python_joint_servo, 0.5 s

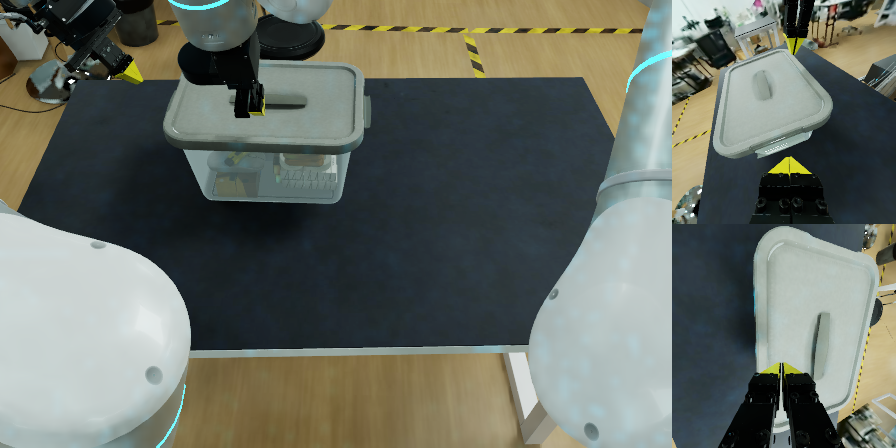R joints -137 32 33 92 -83 10 72, 775 144 227, 28 -7 -96, 96 -4 28, 0. L joints 106 61 21 63 32 8 38, 876 362 218, -8 -58 -81, -91 38 -18, 0. Camera 53 44 795, 65 -2 -76, -2 -100 1
right.servo_j([-2.395, 0.552, 0.581, 1.612, -1.447, 0.173, 1.250])
right.gripper.move(0.000)
left.servo_j([1.849, 1.057, 0.375, 1.097, 0.550, 0.142, 0.665])
left.gripper.move(0.000)

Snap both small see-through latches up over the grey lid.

left.servo_j([1.711, 0.992, 0.562, 1.066, 0.373, 0.247, 0.416])
